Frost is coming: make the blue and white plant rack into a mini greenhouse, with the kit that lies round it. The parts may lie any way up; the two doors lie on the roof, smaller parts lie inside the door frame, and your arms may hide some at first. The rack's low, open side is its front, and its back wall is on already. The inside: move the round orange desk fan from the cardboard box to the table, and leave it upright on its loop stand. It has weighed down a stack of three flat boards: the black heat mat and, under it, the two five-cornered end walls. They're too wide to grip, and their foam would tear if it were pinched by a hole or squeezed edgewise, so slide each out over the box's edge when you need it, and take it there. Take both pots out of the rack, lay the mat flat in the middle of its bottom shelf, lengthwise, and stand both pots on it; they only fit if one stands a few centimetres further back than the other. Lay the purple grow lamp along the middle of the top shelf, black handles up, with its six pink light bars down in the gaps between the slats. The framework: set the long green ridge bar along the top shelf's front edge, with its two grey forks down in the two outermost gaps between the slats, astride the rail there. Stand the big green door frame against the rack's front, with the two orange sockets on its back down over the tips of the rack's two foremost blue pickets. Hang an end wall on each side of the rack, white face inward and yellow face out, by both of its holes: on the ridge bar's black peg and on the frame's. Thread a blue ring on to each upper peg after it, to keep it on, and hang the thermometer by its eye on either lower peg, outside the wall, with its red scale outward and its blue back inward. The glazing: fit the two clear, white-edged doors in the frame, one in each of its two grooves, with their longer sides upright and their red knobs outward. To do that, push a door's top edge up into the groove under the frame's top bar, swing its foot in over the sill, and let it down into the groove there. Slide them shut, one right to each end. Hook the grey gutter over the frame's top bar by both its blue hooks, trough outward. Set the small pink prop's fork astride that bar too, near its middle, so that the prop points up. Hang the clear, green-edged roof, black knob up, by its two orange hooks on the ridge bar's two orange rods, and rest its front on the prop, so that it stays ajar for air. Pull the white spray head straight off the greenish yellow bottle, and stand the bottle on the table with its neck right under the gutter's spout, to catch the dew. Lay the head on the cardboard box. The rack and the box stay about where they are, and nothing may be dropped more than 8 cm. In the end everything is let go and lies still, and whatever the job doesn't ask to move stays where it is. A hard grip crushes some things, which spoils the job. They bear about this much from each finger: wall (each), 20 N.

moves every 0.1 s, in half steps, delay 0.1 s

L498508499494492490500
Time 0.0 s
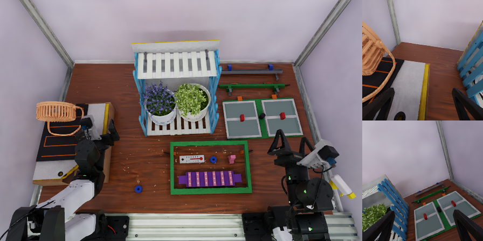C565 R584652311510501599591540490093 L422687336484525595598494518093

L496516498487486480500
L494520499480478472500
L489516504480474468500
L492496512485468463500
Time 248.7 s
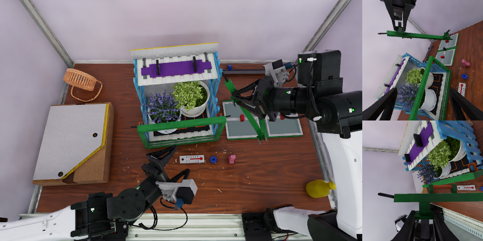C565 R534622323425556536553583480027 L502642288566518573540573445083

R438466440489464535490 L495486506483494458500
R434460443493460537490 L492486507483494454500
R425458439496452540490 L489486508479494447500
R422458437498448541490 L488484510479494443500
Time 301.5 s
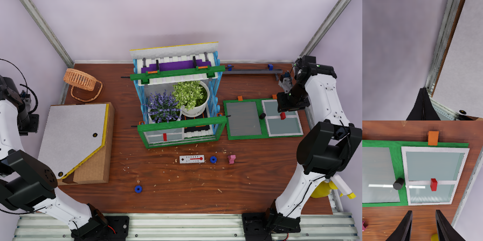C565 R603694353505600503600494508037 L360678319457590492589544515000

R522514491487500509500
R521516488487502509500
R519514485487502509500
R512514484487500509500
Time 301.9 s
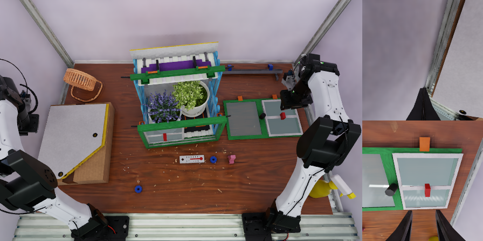C565 R607696356505600503600495507037 L360678319457590492589544515000

R510512480487500509500
R508512479487500509500
R508512479488500507500
R511512478488500507500
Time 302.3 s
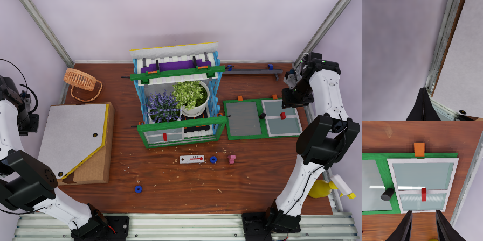C565 R609697359504600503600496506037 L360678319457590492589544515000

R507510477488500507500
R504508473487500509500
R501508471487500509500
R497506470485500508500
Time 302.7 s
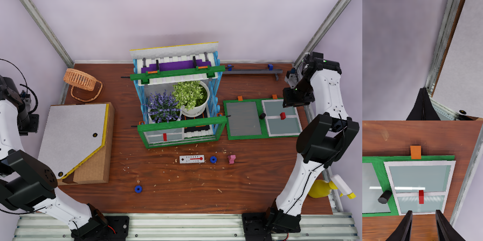C565 R611698360504600503600496505037 L360678319457590492589544515000

R497508470486500506500
R498508468486500506500
R498506472488500507500
R498506477490500506500
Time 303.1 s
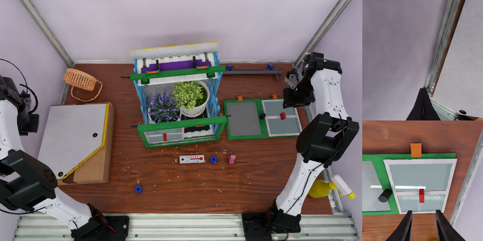C565 R611698358503600501600497505037 L360678319457590492589544515000

R498506486494498504500
R496502494
hold
hold
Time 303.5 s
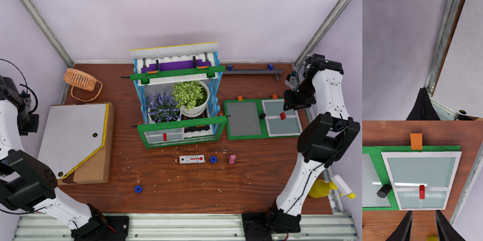C565 R611698356501600498600499506037 L360678319457590492589544515000

hold
R499526511504500497500
R499544520508500497500
R502544523509500495500
R505536522509502495500
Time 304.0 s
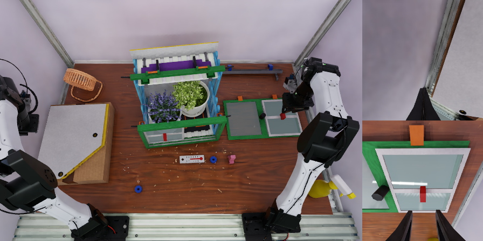C565 R610703355500600496600500506037 L360678319457590492589544515000

R503530521508502497500
R501534512
R500528509
R499526506501500498500
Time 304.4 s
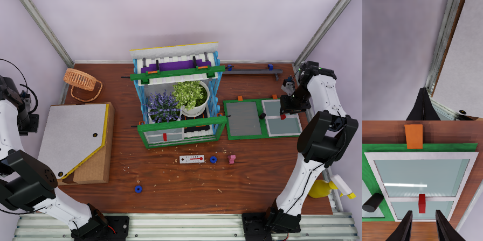C565 R611708356501600497600500506037 L360678319457590492589544515000

R499520506
R499520502498502499500
R497522496
R498520499
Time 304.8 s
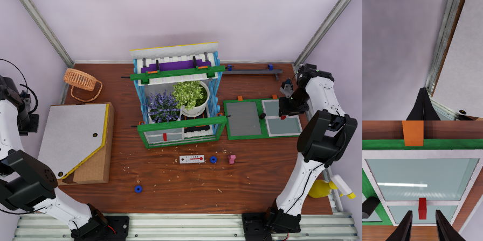C565 R611711355500600496600500506037 L360678319457590492589544515000

R497520496498502499500
R499514502
R500508504
R500506504
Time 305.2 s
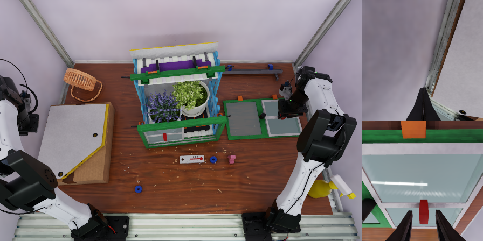C565 R610713354500600495600500506037 L360678319457590492589544515000

R500506504
R500504504
R500504504
R500504504
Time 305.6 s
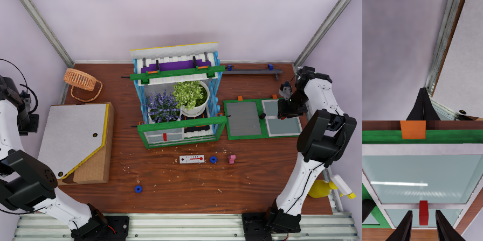C565 R610713354500600495600500506037 L360678319457590492589544515000

R499504502
R499502502
hold
hold
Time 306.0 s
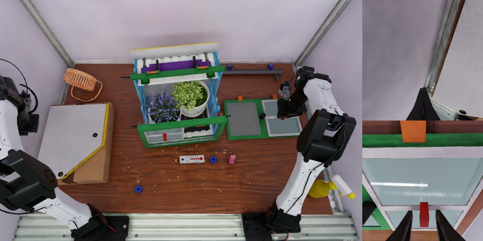C565 R610714355500600496600500505037 L360678319457590492589544515000

hold
R502498501500500500462
R502498501500500500463
R502498501500500500484
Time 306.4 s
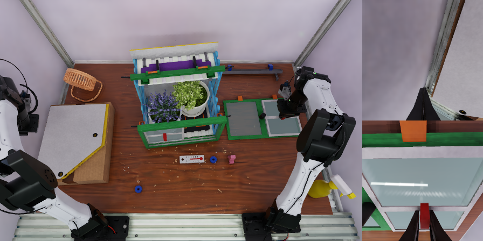C565 R610714355500600495600500505014 L360678319457590492589544515000

R502498501500500500489
R501498503500500500489
R501498503500500500489
R501498503
hold
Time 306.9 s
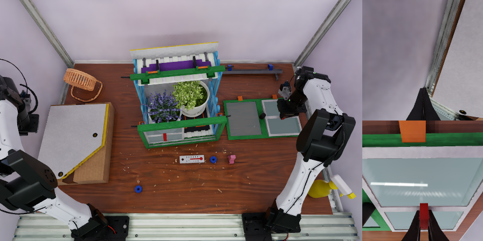C565 R610714355500600495600500505012 L360678319457590492589544515000

hold
hold
R497466492497500501490
R494432486495500502490
R484404492513500502490
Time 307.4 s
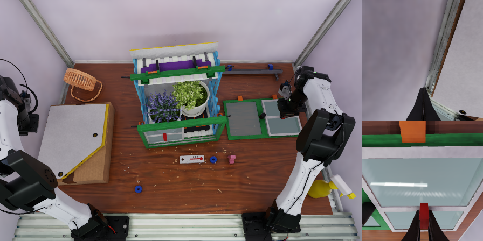C565 R610713355500600494600500505012 L360678319457590492589544515000

R474390498530500502490
R448382470544500502490
R431366455558500504490
R417368443563500504490
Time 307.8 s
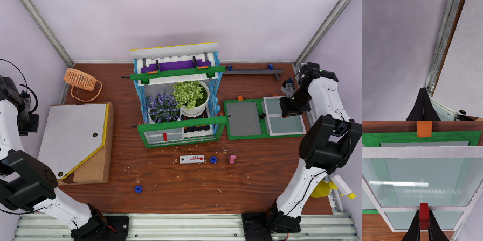C565 R606702350500600502600500505012 L360678319457590492589544515000

R417376443566500506490
R425402458562500506490
R435422465555500507490
R444436477547500508490
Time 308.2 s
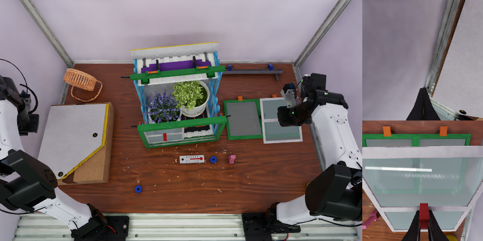C565 R595686338499597524600500506012 L360678319457590492589544515000

R444440477548500506490
R443438472550500507490
R447440476548500506490
R450432475555504505490
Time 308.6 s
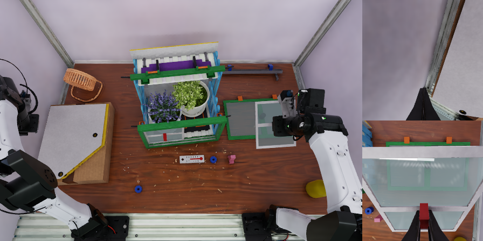C565 R585679329496590543600501507012 L360678319457590492589544515000

R449428473561508503490
R446428469564512502490
R449420473567518504490
R449422486570524508490
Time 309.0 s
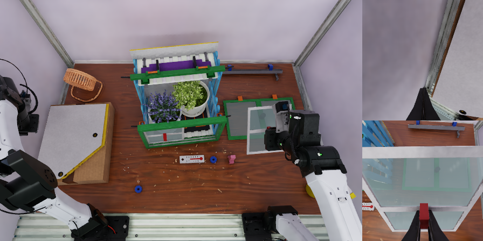C565 R575673321494580559600500509012 L360678319457590492589544515000

R449430490568526511490
R473442505555526511490
R474440507552528517490
R468438506556528518490
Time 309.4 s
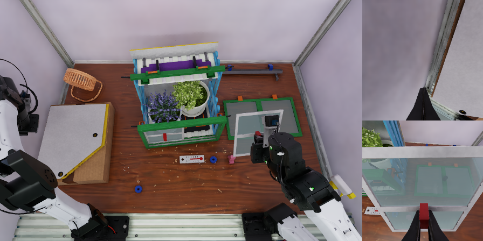C565 R563666315494563578600500508012 L360678319457590492589544515000

R455442500553520519490
R454442498553518524490
R455440500552520526490
R444442497551516527490
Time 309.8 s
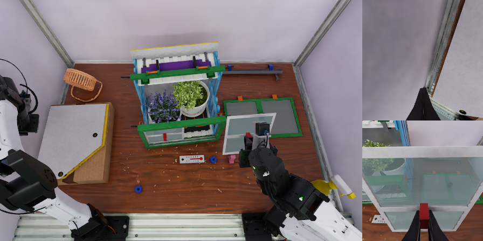C565 R552664312492549587600501508012 L360678319457590492589544515000

R462448501543514526490
R463460506537514525490
R456472503535512524490
R436478495536506522490
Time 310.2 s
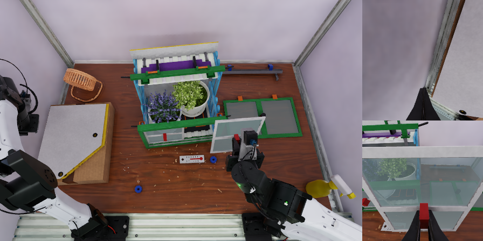C565 R542662310490536593599503510012 L360678319457590492589544515000

R448474497531504524490
R456480503528506520490
R459482506528504520490
R455490509529506519490
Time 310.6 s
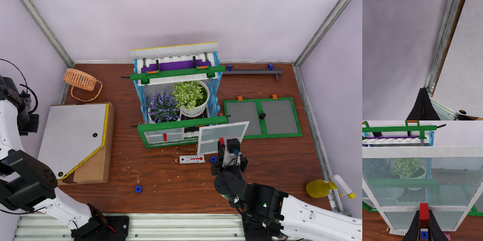C565 R531666309486528595599502514012 L360678319457590492589544515000

R452494507529506519490
R457490510529508523490
R463484511529508528490
R470488512527508527490
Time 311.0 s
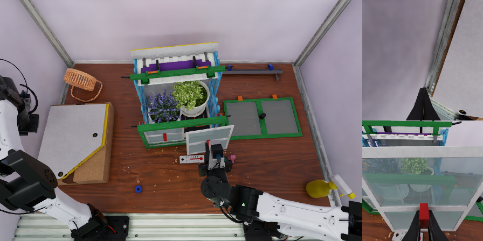C565 R522672310485521597599498516012 L360678319457590492589544515000

R474492512525508526490
R482498514520506523490
R493504514515504523490
R500502513513504524490
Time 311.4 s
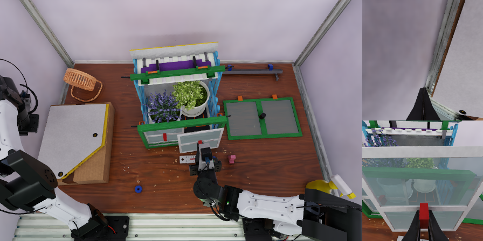C565 R516679312485514598599497515012 L360678319457590492589544515000

R501502512511504523490
R503504513510504521490
R505504512509504518490
R506498510507502517490
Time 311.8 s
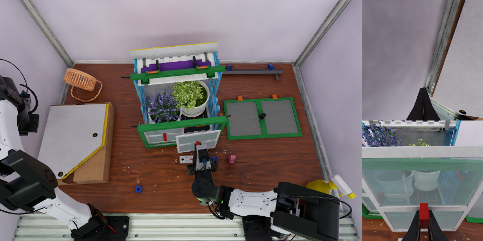C565 R514685313486512598599499514012 L360678319457590492589544515000

R507494508506502514490
R508490506506502514490
R509494504505502512490
R509496504505502509490
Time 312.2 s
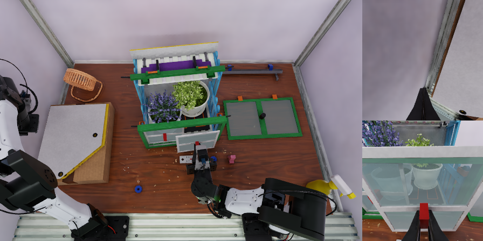C565 R514689314487512598599499514012 L360678319457590492589544515000

R511496505505502509490
R511496505503500508490
R509494504505500509490
R510488503505500509490
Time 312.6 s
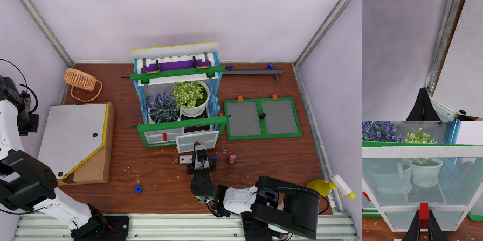C565 R514691315487513598599497513012 L360678319457590492589544515000

R508484502505500509490
R509480500505502512490
R509480500505502512490
R511480501505502512490
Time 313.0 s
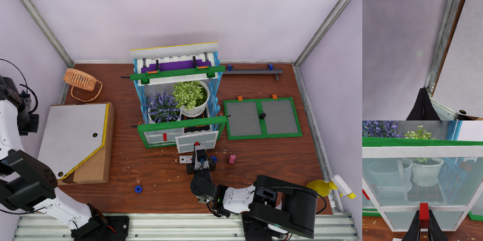C565 R514692315487513598599497514012 L360678319457590492589544515000

R508480502505502512490
R505482503505502509490
R502482501503502508490
R502486501
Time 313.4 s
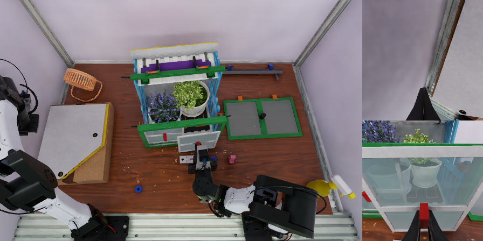C565 R515691315487511598599499513012 L360678319457590492589544515000

R502490501
hold
hold
hold
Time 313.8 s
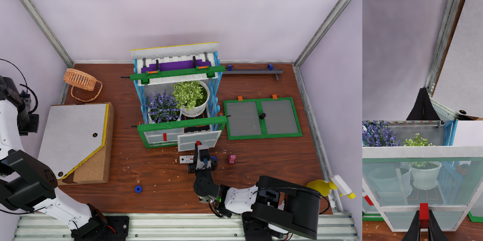C565 R515689315486510599599501513012 L360678319457590492589544515000

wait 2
R500516504497500501490
R497528510495500502490
R495542515492498498490
R490552515487496494490
